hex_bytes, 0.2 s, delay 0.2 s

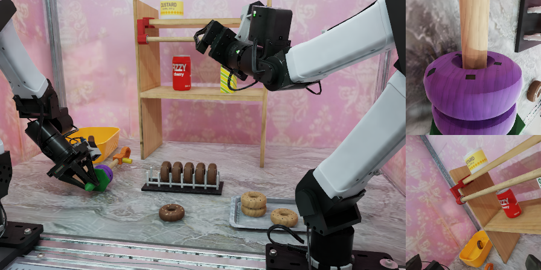R 26 2 795, -48 -17 86, 72 49 50, 95. L -270 324 780, 65 75 -7, 74 -66 -14, 20. Camera 358, 0 25 97, 100 0 0

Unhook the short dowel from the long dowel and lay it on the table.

8008008008008008000008047FF8077FB7F57F5E9B
